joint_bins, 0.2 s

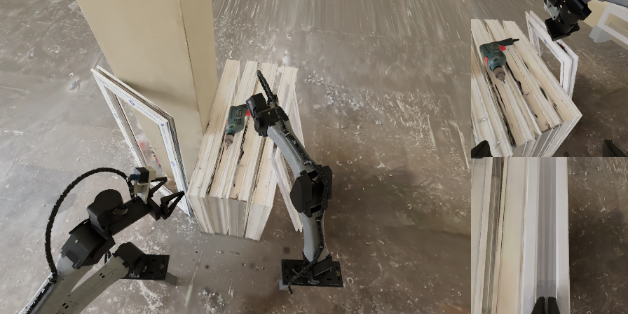R joints 25 125 124 -67 36 24, 490 -187 803, 53 -40 -75, -21 -92 34, 4. L joints -33 28 44 -32 11 -13, 178 154 910, 69 -68 -26, -63 -73 26, 81. Camera -118 -38 1593, 51 1 -86, 3 -100 1

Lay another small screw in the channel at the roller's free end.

128 127 127 129 129 128 46 128 128 128 128 128 128 224
